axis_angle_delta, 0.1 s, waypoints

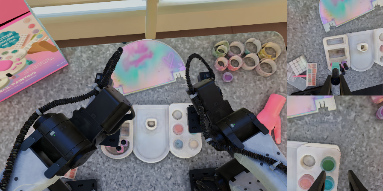R 182 -174 82, 33 -1 -94, 0 -100 1, 37. L 165 78 179, 30 -11 -95, -23 -97 4, 14. Camera 56 -4 815, 25 -2 -97, -9 -100 0

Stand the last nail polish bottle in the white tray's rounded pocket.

right position: 2.8 -1.5 1.3; rotation: 0.30 0.61 0.73 3.3; gripper: 4.2
left position: -4.1 0.9 0.0; rotation: 0.32 -0.18 0.93 6.3; gripper: 0.8
